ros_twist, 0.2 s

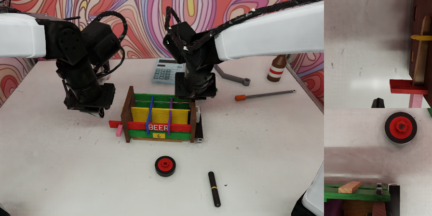R 351 -110 99, 49 -3 -87, -6 -100 0, 10. L 269 138 114, 25 -1 -97, -10 -99 -1, 0. Camera -127 -34 495, 74 2 -68, 0 -100 -3

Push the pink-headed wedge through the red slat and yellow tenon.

right_twist: {linear: {x: 0.000, y: 0.000, z: 0.000}, angular: {x: 0.00, y: 0.00, z: 0.00}}
right_gripper: {position: 0.000}
left_twist: {linear: {x: 0.001, y: -0.003, z: -0.049}, angular: {x: 0.00, y: 0.00, z: 0.00}}
left_gripper: {position: 0.000}
